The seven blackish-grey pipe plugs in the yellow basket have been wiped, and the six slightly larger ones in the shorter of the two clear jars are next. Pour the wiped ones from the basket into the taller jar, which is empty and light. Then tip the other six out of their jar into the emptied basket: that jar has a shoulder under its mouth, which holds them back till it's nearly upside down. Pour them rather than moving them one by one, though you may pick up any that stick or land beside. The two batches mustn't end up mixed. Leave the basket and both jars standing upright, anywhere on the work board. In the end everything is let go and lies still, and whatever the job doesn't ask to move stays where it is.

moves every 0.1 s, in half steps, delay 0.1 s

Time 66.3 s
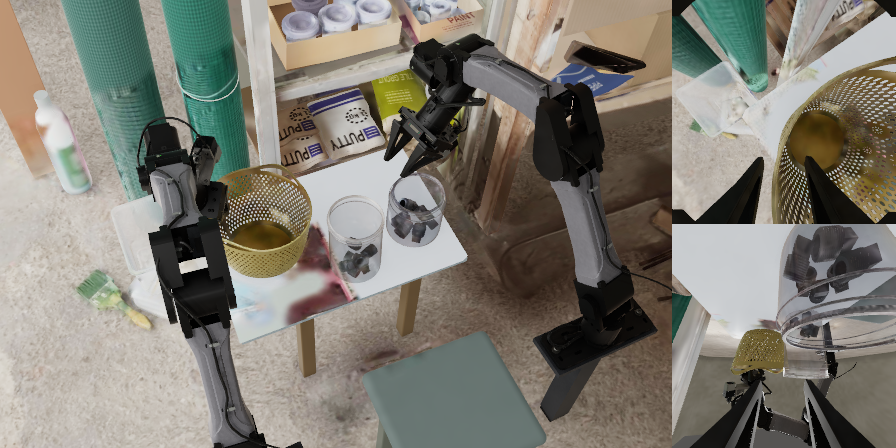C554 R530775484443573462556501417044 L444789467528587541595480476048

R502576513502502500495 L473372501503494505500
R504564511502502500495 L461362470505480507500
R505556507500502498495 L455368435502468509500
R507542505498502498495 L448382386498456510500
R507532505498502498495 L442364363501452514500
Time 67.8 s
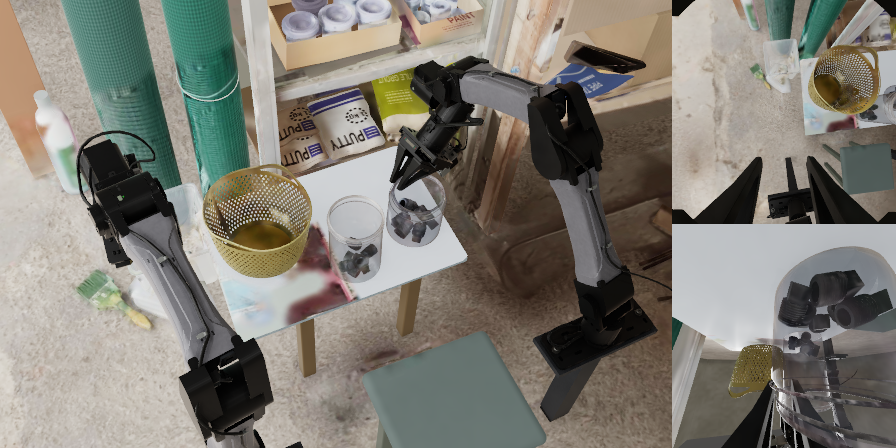C554 R532787484444573461556498417018 L431739412493589545595492529049

R500500502502500500495 L483464450510480514500
R500500502502500500495 L486472467508486512500
R500500502502500500495 L488478477508490512500
R500500502502500500508 L487478481508490512500
L487478483508490512500
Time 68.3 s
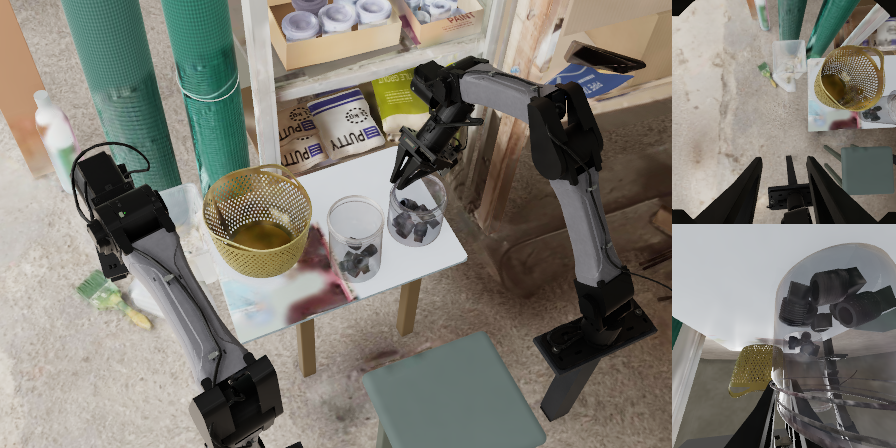C554 R532787484444573461556498417016 L430737406489589545594494535049

L487476483508490512500
L488478486508492510500
L491484492507494507500
L492492500505496505500
L493498507
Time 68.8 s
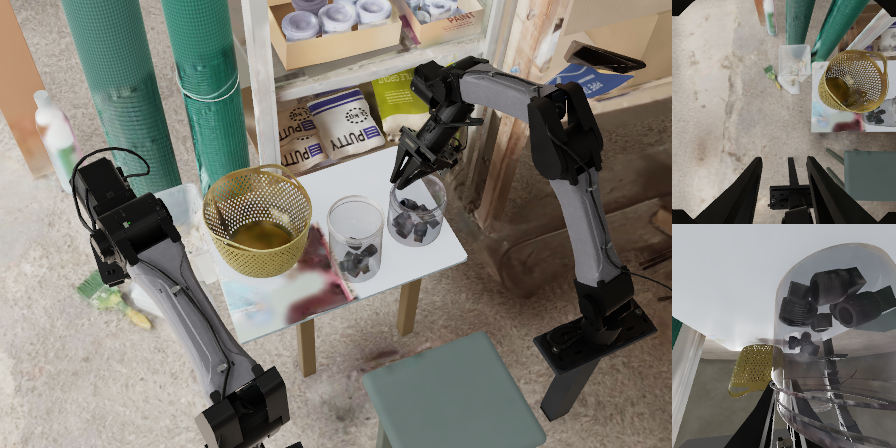C554 R532787484444573461556498417016 L429734403484587546592496538050

L494498509
L496496509
L497496507
L499498506
hold
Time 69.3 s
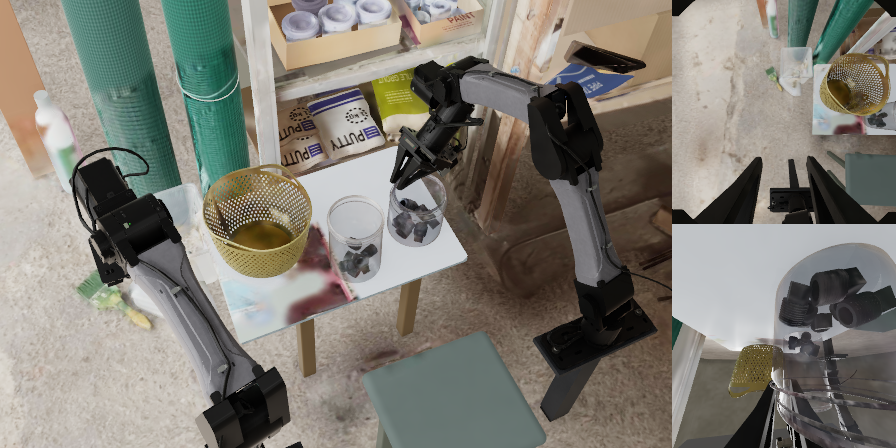C554 R532787484444573461556498417016 L428734403483586547592497539050

hold
hold
hold
R516480493500496492490
R529460485497492483490
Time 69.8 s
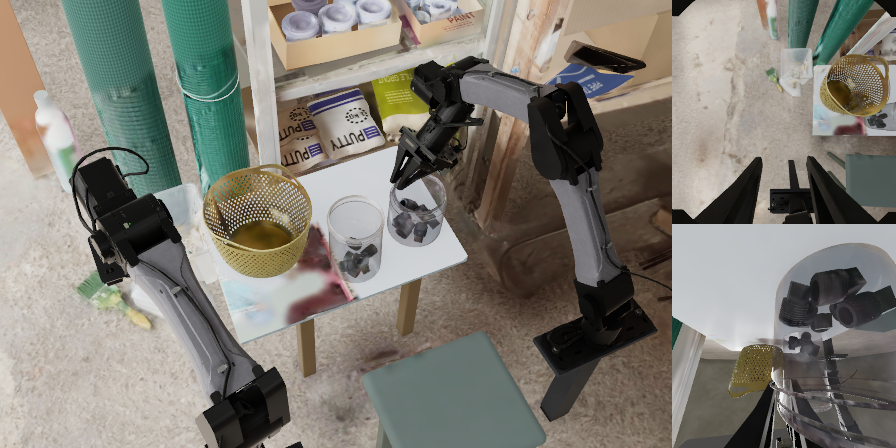C554 R532787484444573461556498417016 L428734404482586548592497539050

R530430504514484478490
R527404519527480475490
R498390530543480480490
R477396526552482481490
R450412515558484486490
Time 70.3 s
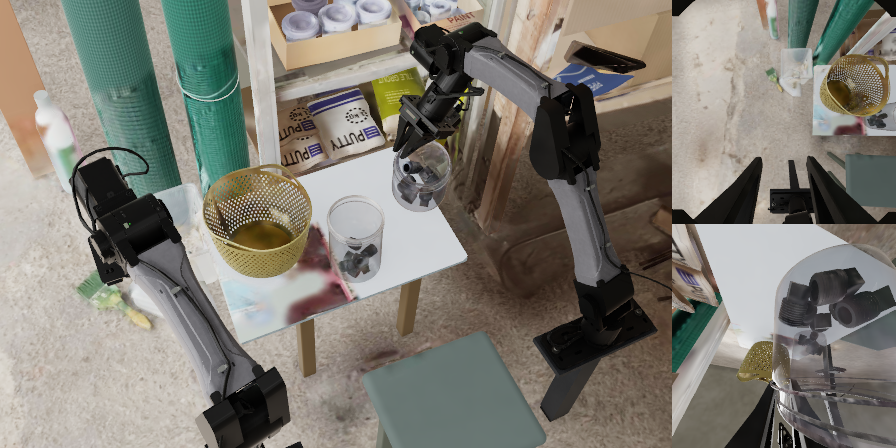C554 R532772494451584478561515422016 L428734404482586548592497539050

R431420511562486493490
R421426510565490498490
R415426521571494503490
R402418524575498510490
R392400522580500517490
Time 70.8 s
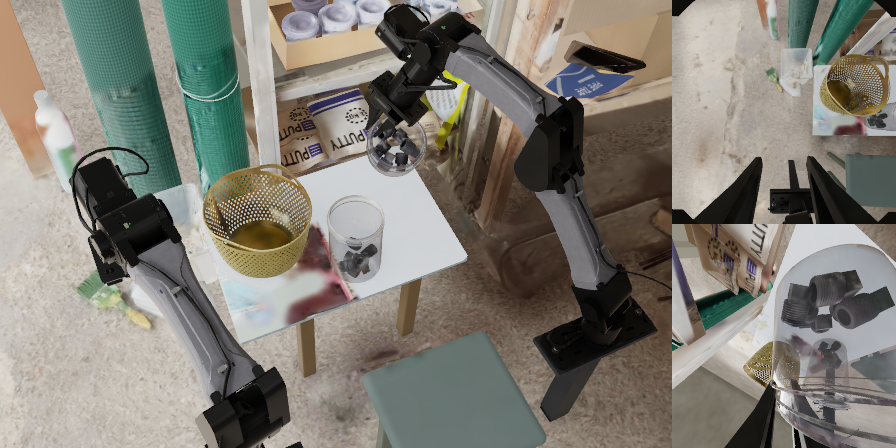C554 R518760494455589506570539441016 L428734404482586548592497539050

R380382510585502522490
R372364500589504527490
R365350483589508533490
R361338470590510539490
R359336457589512545490
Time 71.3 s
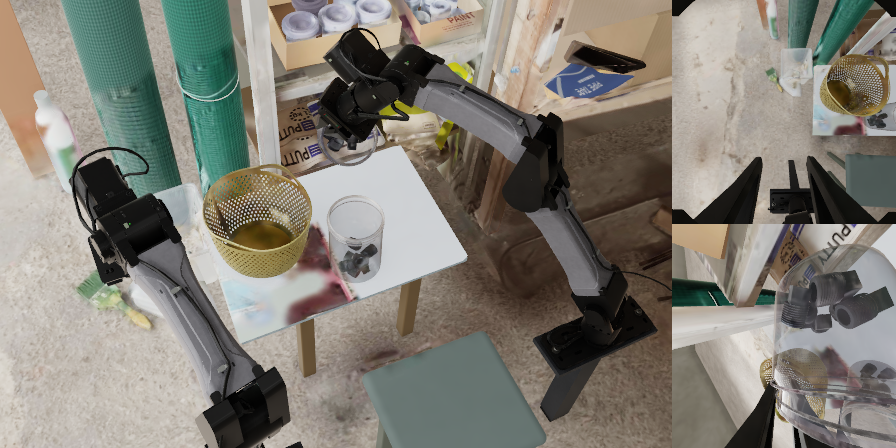C554 R494752489450577539571563468016 L428734404482586548592497539050

R359342449588512551490
R370372443582512550490
R379410439575512547490
R406450448560512538490
R425462455548510536490
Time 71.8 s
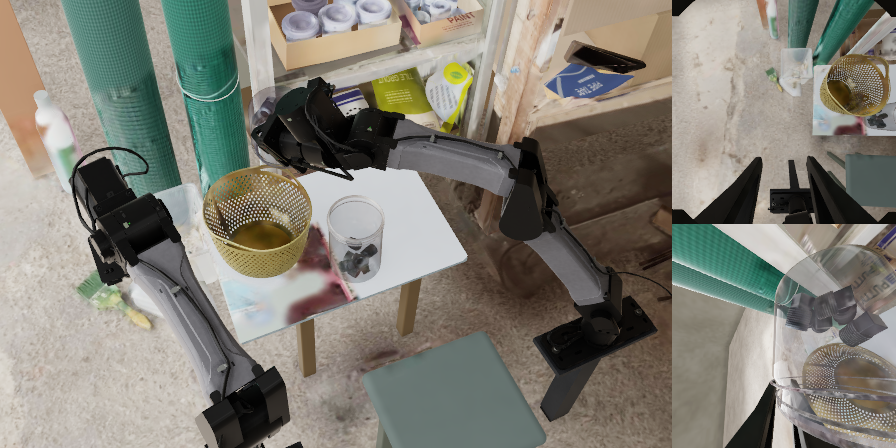C554 R468740471436543564558582503016 L428734404483586548592497539050

R451480466532506526490
R465494471521504518490
R479480484515504517490
R483470491511504516490
R487462495509504516490
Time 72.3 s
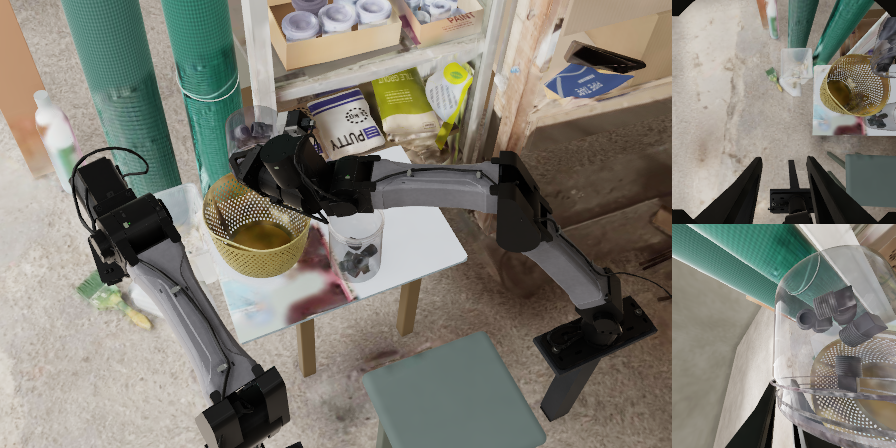C554 R461746464434530569554583515016 L428734404483586548592497539050

R489460496508504514490
R489464496508502514490
R489466494506502511490
R491468494506502511490
R493474495504500509490
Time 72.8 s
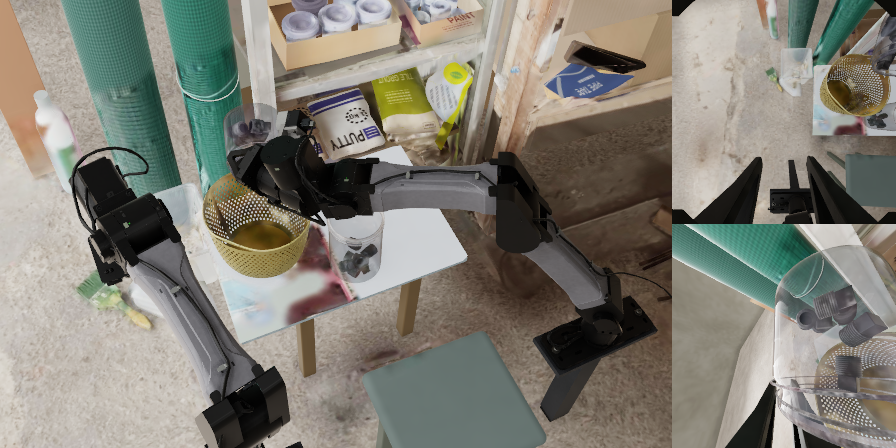C554 R460744464434527570551584516016 L428734404483586548592497539050

R494476497503500507490
R498478502
R500486502
R500496500
hold
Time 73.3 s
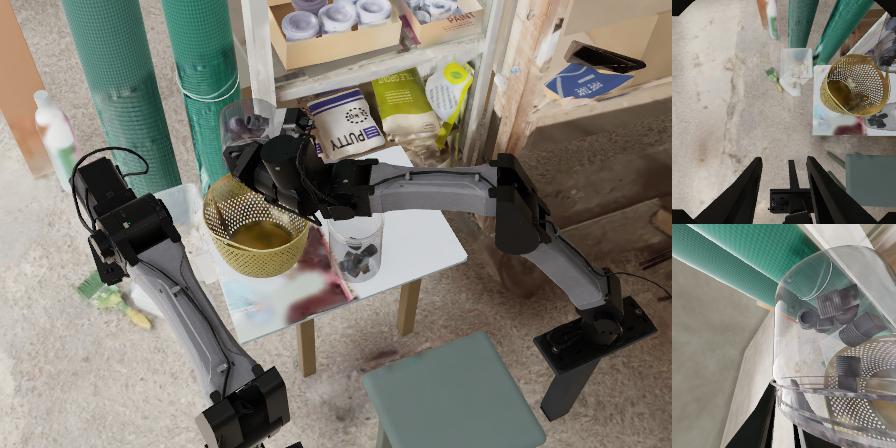C554 R459741464433523571548586518016 L428734404483586548592497539050

hold
hold
R500504500
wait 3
R502504500
R502506500
R502506500
R500484500511500508490
R498464502523500519490
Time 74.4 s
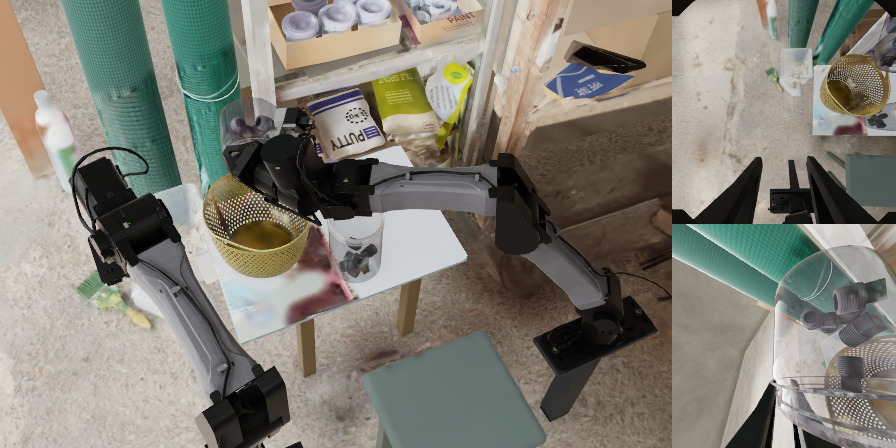C554 R459740464433522571548586518016 L428734404483586548592497539050

R501470496534500525490
R510472492540502528490
R517468483543502531490
R523452478546502535490
R525444474553502532490
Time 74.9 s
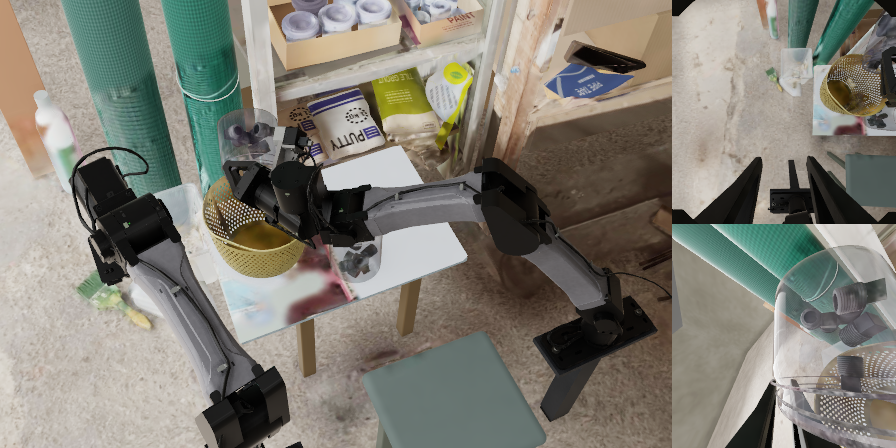C554 R458749463432508573545583533016 L428734404483586548592497539050

R528448473558504527490
R522460472564506518490
R516484470566508508490
R509502471566510496490
R507506473565512488490
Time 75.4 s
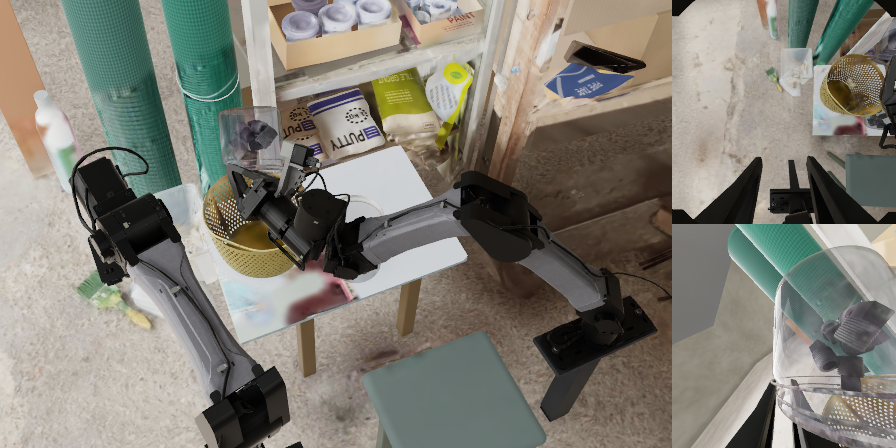C554 R460745459434477571539570559016 L428734404483586548592497539050

R503496474563516481490
R499486473563516479490
R491478474561516479490
R489472473561516479490
R486476477558516472490
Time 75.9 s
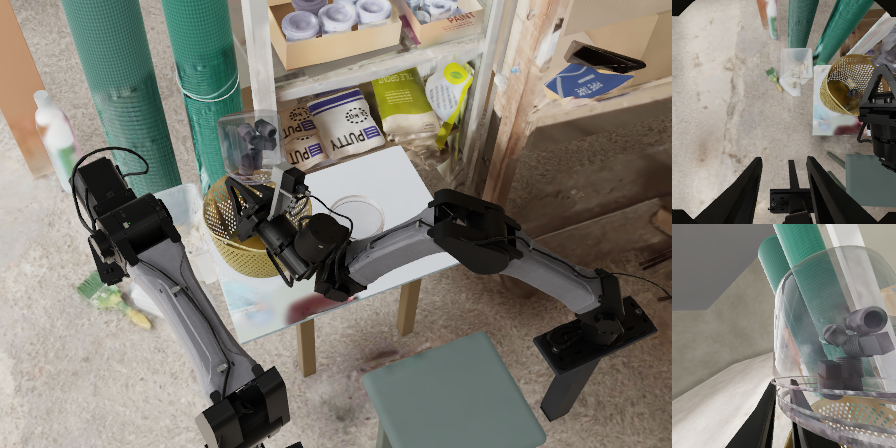C554 R459749457438463569556540572016 L428734404483586548592497539050

R482482478557516468490
R481482480553516465490
R479482482551516465490
R483484485547514468490
R482486486542510471490
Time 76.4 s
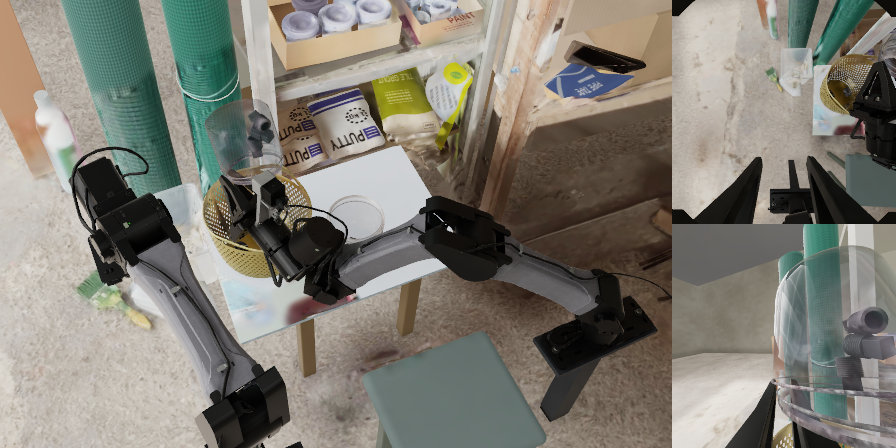C554 R457746456439456567572506569016 L428734404483586548592497539050

R486492489532506480490
R487494492523502486490
R489498492516498493490
R492500490511494496490
R492502490509492498490
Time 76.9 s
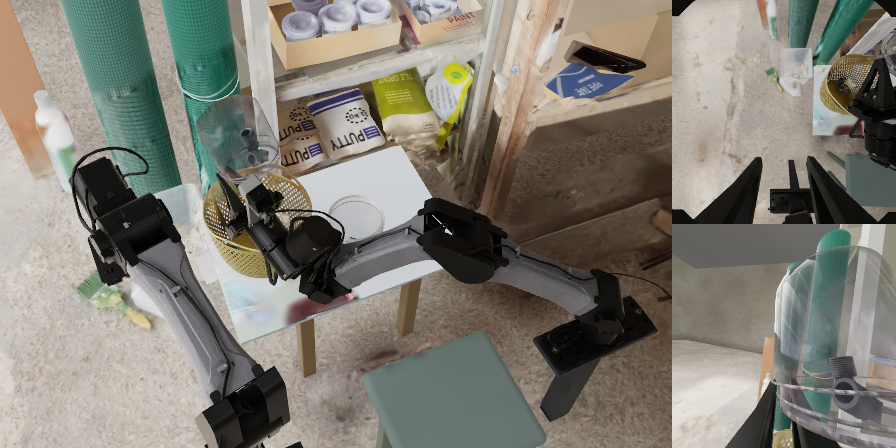C554 R455744456439454565576490564015 L428734404483586548592497539050

R492502490508492500490
R492504490508490500490
R492504490506492499490
R495502493504494501490
R499500496
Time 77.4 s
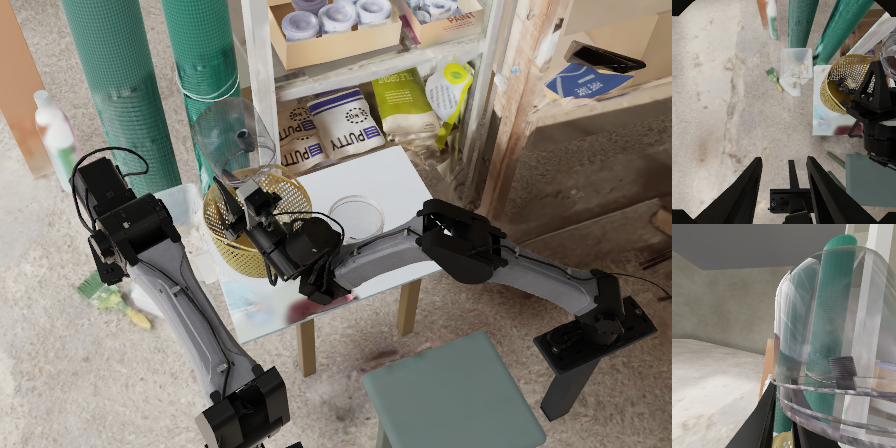C554 R454744454437453562574487566015 L428734404483586548592497539050

hold
hold
R502504502
R500504502
R500504502
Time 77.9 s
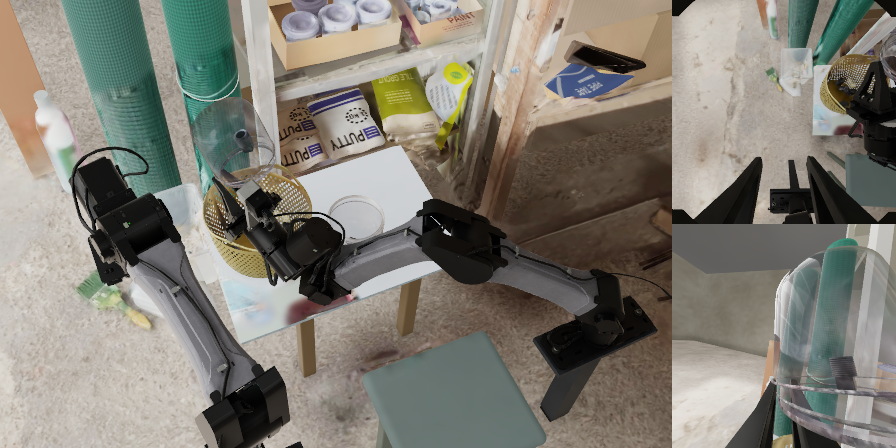C554 R454744454437452560573487567015 L428734404483586548592497539050

R500506502
R500504502
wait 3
R499494504511508486490
R497488507522516472490
R500470512531524463490
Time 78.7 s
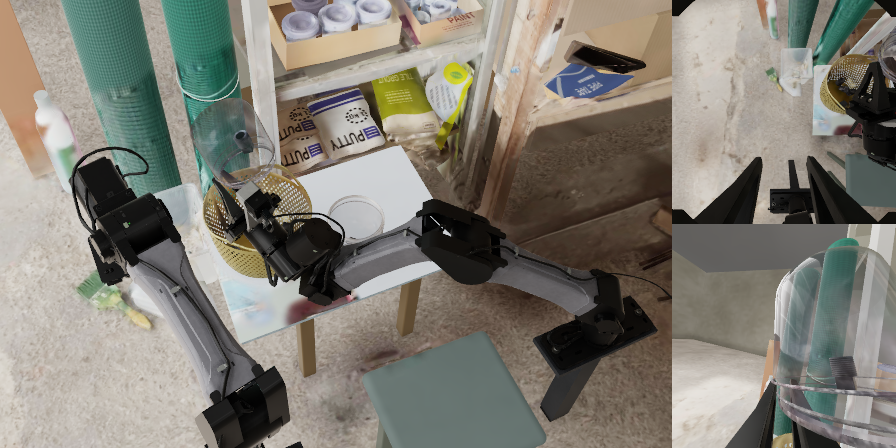C554 R454744454436452560574484565015 L428734404483586548592497539050

R503454517536528458490
R510444520536528460490
R516436521535526466490
R521432518527520477490
R522430514519514485490
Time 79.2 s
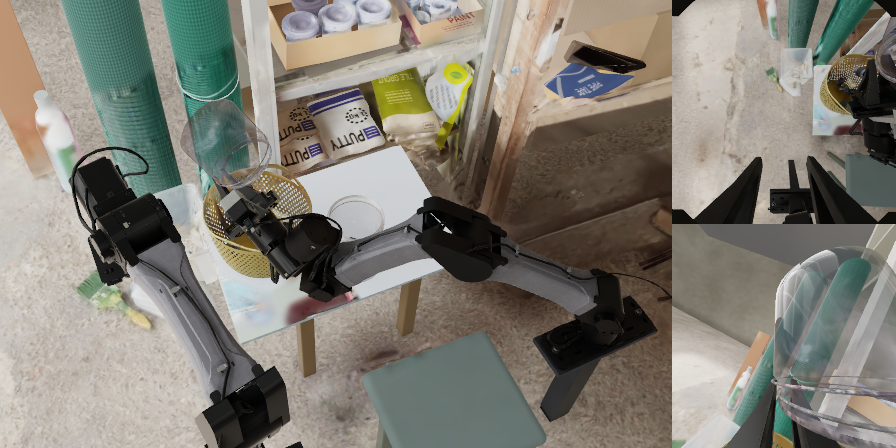C554 R453745456435455561576456549015 L428734404483586548592497539050

R519434508512508492490
R515438505509504498490
R514440503
R512440502
R514440503
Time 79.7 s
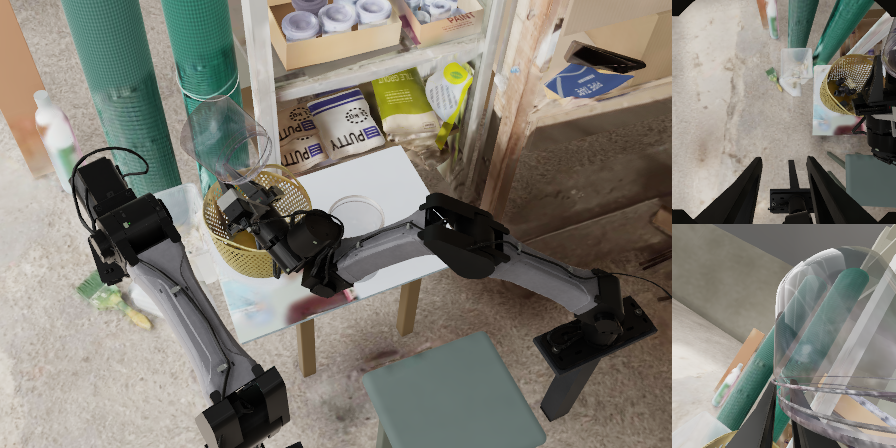C554 R454744457435455561575449543015 L428734404483586548592497539050

R514442503
R512444502
R510454502
R504474501
R498498500
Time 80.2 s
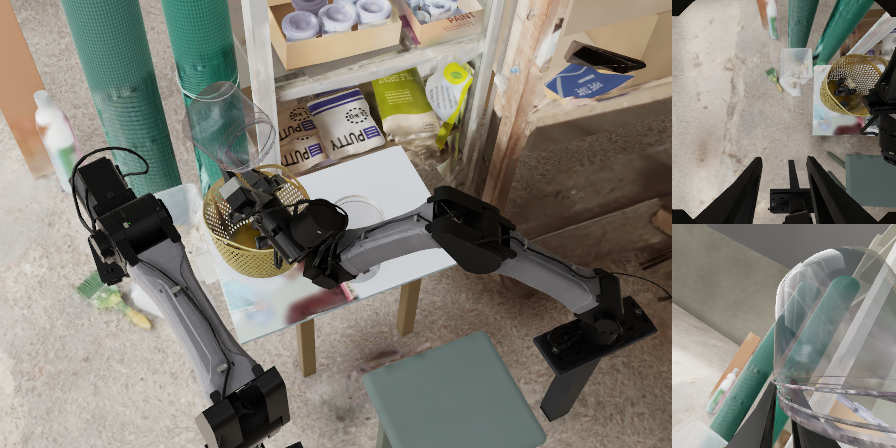C554 R456736457436453561576450542015 L428734404483586548592497539050

R496514499
R496514499
R498512500
R498508500
R498508500
